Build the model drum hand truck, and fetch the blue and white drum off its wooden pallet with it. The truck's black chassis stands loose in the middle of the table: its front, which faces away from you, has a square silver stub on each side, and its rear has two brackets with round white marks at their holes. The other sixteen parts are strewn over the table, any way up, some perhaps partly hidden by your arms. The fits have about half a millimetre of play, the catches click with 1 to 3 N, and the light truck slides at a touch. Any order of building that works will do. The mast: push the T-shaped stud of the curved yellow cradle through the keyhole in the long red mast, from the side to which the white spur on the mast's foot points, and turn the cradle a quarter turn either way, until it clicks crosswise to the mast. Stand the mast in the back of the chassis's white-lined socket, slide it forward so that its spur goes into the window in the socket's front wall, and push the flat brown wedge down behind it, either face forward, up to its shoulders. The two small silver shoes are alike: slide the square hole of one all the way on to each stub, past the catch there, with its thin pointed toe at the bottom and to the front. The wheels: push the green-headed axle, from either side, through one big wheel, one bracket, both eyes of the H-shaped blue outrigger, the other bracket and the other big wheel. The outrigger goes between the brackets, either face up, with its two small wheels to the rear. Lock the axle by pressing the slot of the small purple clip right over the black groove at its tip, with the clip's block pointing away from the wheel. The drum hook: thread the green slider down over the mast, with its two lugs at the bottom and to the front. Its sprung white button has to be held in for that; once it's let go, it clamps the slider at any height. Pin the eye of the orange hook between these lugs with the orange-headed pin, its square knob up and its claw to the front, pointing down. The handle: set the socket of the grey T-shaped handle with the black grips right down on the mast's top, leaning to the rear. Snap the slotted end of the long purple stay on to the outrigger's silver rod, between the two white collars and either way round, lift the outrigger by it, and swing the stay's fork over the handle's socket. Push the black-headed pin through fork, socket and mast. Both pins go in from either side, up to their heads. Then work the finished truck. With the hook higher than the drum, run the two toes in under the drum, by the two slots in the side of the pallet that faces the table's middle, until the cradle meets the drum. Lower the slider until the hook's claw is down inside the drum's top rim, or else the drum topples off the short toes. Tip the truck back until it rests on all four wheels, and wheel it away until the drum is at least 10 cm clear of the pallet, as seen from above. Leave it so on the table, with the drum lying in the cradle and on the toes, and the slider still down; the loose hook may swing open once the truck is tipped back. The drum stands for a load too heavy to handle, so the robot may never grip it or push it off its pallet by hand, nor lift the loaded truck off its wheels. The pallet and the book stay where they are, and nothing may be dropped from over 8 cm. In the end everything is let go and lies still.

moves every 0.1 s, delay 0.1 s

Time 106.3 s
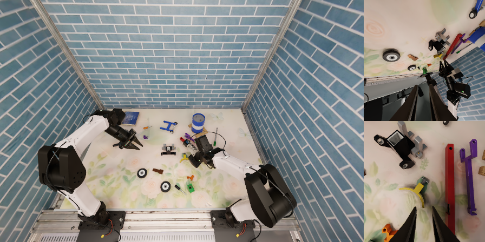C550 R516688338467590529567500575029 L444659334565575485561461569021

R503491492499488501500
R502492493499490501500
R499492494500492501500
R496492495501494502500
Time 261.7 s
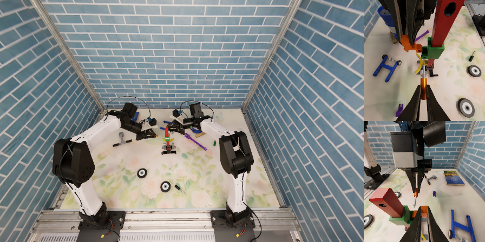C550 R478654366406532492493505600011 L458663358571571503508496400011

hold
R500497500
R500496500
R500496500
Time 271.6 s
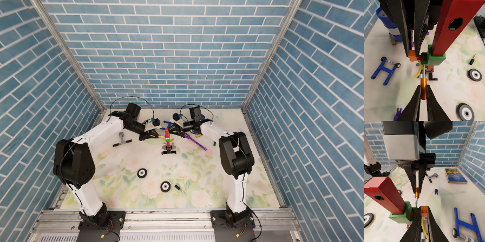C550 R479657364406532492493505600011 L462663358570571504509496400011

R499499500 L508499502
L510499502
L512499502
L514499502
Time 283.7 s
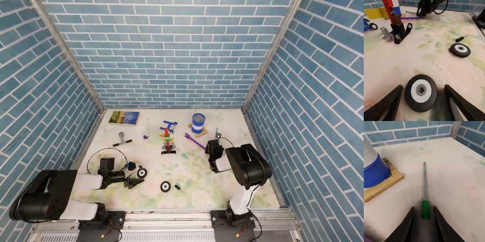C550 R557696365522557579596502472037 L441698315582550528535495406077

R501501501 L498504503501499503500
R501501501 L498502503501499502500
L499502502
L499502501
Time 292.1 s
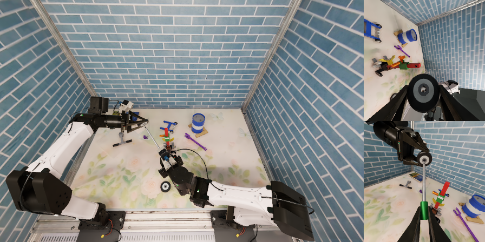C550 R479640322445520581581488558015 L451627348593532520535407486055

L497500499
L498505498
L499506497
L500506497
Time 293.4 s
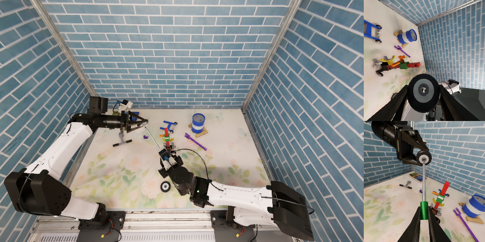C550 R479640322445520581581488558015 L451627347592532520536408485055

hold
hold
hold
hold
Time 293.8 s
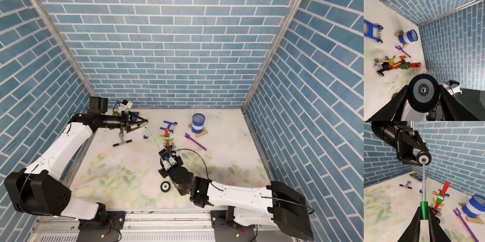C550 R479640322445520581581488558015 L451627347592533521536408485055

L500500499
L501500499
L501501499
L501501499
L502501499
L502501498
L503500498
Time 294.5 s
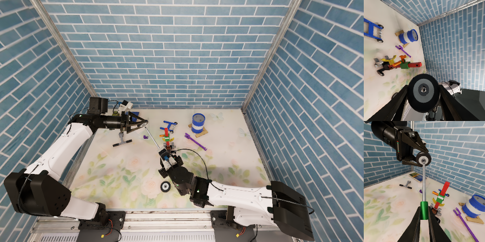C550 R479640322445520581581488558015 L451628347592533521536408486055

L503500498
L503500498
L503500498
L503500498
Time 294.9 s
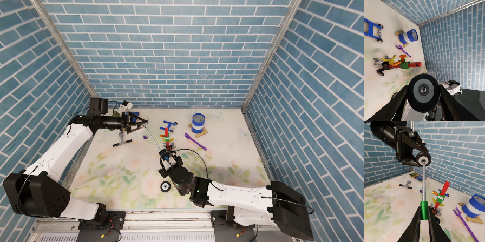C550 R479640322445520581581488558015 L451628346592533521536408486055

L503500499
L502500499
hold
hold
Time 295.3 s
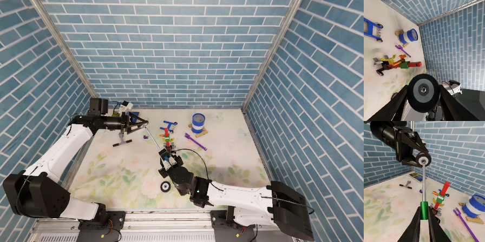C550 R479640322445520581581488558015 L451628346592533521536408486055

hold
hold
hold
hold
R500500500500500500508 L500500500500500500508
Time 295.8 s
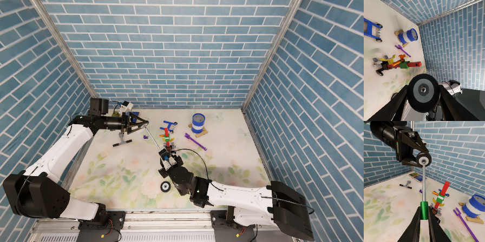C550 R479640321445520581581488558015 L452628346592533521536408485055

hold
L501500500
hold
L501501499
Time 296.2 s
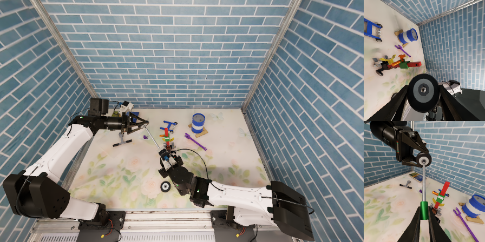C550 R479640321445520581581488558015 L452628346592533521536408485055

L501501499
L501500498
L502500499
L500500499
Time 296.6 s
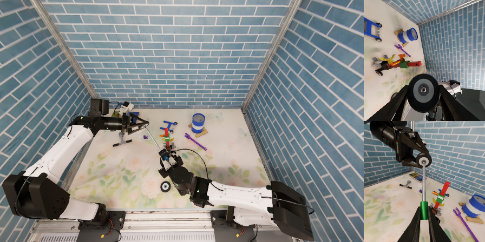C550 R479640321445520581581488558015 L452628345592533521536408485055

L499500500
L498501500
L498501500
L499502500
L500502500
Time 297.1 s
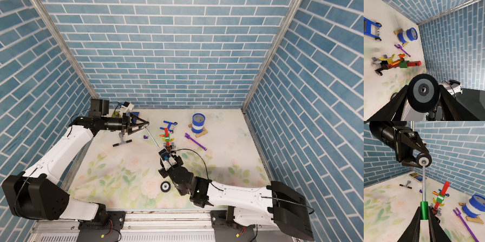C550 R479640321445520581581488558015 L452629345592533520536408485055

L501502501
L501501502
L502499501
L502498501
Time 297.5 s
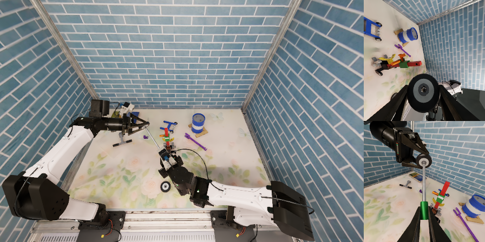C550 R479640321445520581581488558015 L453629345592533521536408485055

L501499499
hold
R500499500 L501500497
R500498500500500501500 L502501496499500499500
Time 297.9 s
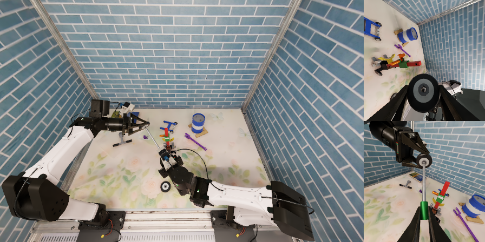C550 R479640321445520581581488558015 L453629345592533521536408485055

R500498500 L504503494
R500498500 L505503494
R500498500 L504502496
R500498500 L504501497
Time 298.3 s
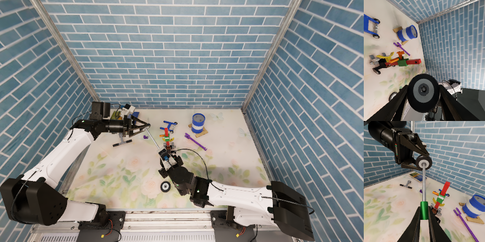C550 R479639321445520581580488558015 L454630342592532520535407486055

R500498500 L504502497
L504502497
L504502496
L504502497
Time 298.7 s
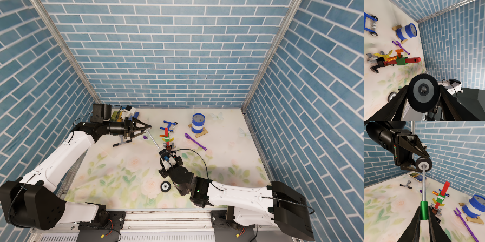C550 R479639321445520581580488558015 L456631341593532520535407486055

L504503497
L504503497
L504503497
L504503497
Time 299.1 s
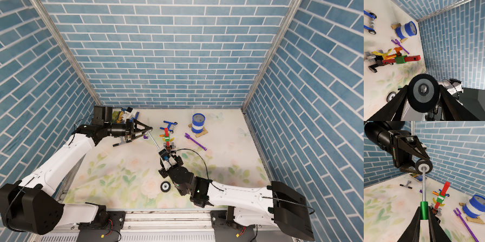C550 R479639321445520581580488558015 L457632339593532520535407486055

L504503496
L505503496
L504502497
L504503497
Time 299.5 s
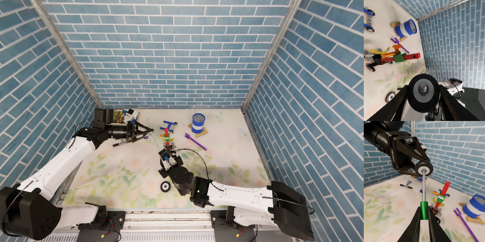C550 R479639321444520581580488558015 L459633337593532520535407486055

L504503497
L504503497
L505503497
L505503497
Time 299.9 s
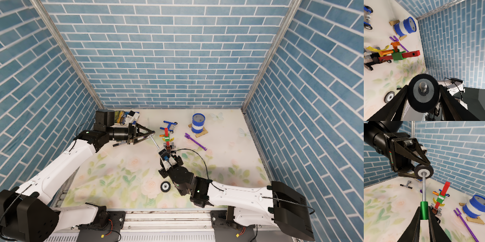C550 R479639321445520581580488558015 L460634335593532520535407486055

L504503497
L504503497
L504503497
L504503496
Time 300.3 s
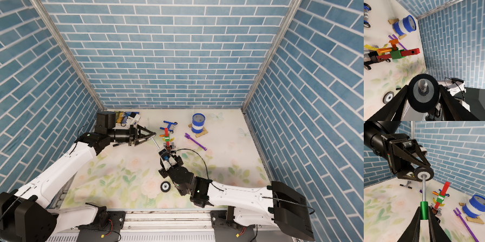C550 R479639321445520581580488558015 L462634333593532520535408486055

L504504496500500501500
L504504496
L504504496
L505504495
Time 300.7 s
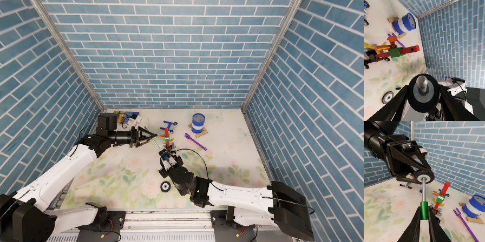C550 R479639321445520581581488558015 L463635331592533520536408485055

L505504496
L504504496
L504504496
L504504496
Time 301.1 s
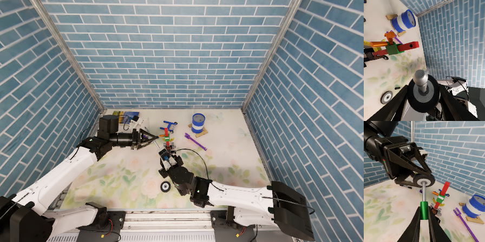C550 R479639321445520581581488558015 L465636330592533520536408485055

L504504496
L504504497
R500500500 L504504498
R500501500 L503503499
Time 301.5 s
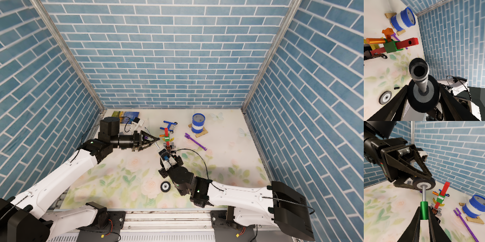C550 R479639321445520581581488558015 L466637328592533519536408485055

L501502501
L500501502
L499501503
L499501502
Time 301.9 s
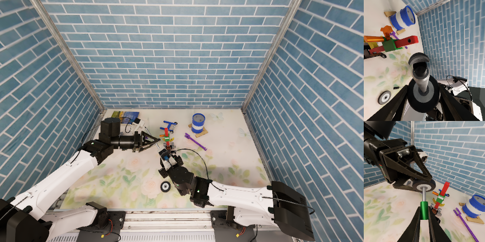C550 R479639321445520581581488558015 L467637327593533519536408485055

L499501502
L499501502
L499501502
L500501502
L500501502
R500502500 L500501502
R500502500 L499502502
R500502500 L500502501
R500502500 L500502501
R500502500
R499502499 L500502501
R499502499
R499502500
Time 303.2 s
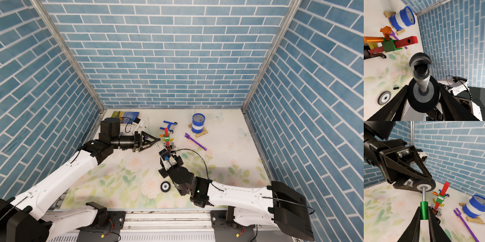C550 R479639321445519581581489558015 L467637328592533520536408485055

R500502500
R500502500
R500502499
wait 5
R499501499 L500500500500499500514
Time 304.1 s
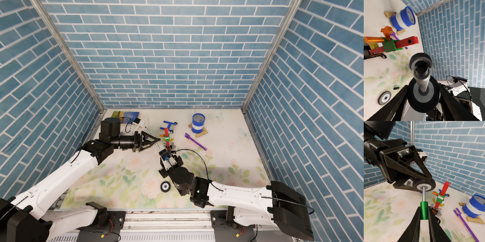C550 R479639321445519581581489558015 L467637328592533520536408485057

R499501498
hold
L501498499501501499495
L501497498501501499495
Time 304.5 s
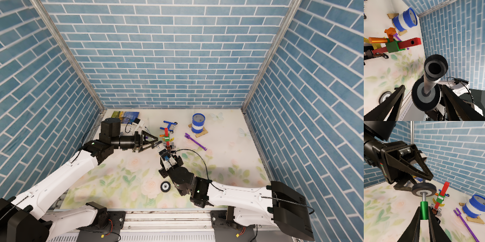C550 R479639321445519581581489558015 L466638328592534521537408487067

L501497498
L501497498
L501497498
L501497498
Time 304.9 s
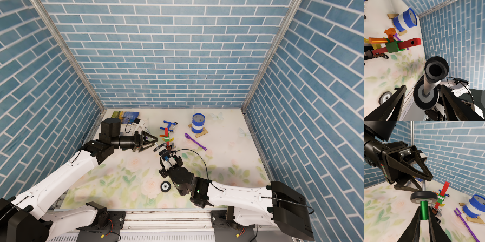C550 R479639321445519581581489558015 L467638328592534521537408486064

L501497498
L500498498
L500498498
L500498498
L500498499
L497497500
L493496502
R501500501 L486493504
